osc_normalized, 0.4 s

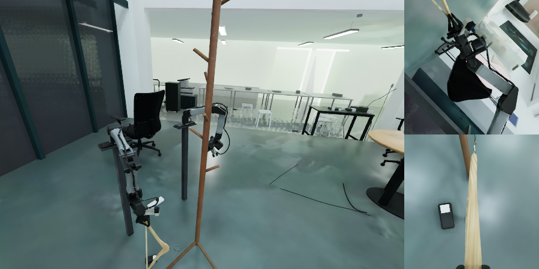R 364 -309 428, 34 25 -91, 77 -63 12, 12. L 270 298 703, 24 -92 -32, 71 -6 70, 59. Camera 1148 -680 1417, -63 67 -38, 71 70 5

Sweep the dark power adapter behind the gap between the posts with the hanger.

[-0.026, 0.075, 0.015, 0.032, 0.027, -0.003, 1.00, 0.000, 0.000, 0.000, 0.000, 0.000, 0.000, -0.29]
